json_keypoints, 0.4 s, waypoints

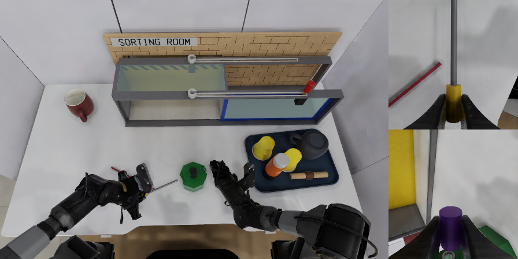R 263 -74 68, 79 35 -50, -46 -19 -86, 19. L 165 163 79, 13 -28 -95, -91 -41 -1, 13. Camera 2 2 868, 45 -1 -89, 0 -100 1
{"right": {"points": [168.4, -115.8, 128.2, 272.4, -70.5, 84.6, 254.5, -77.8, 51.2]}, "left": {"points": [149.3, 196.8, 193.6, 149.7, 156.6, 79.3, 180.1, 170.2, 79.5]}}

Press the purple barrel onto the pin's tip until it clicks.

{"right": {"points": [165.3, -106.3, 129.3, 266.6, -62.5, 80.6, 255.0, -67.6, 58.6]}, "left": {"points": [152.2, 187.1, 195.7, 158.1, 151.7, 80.8, 176.3, 160.0, 80.9]}}
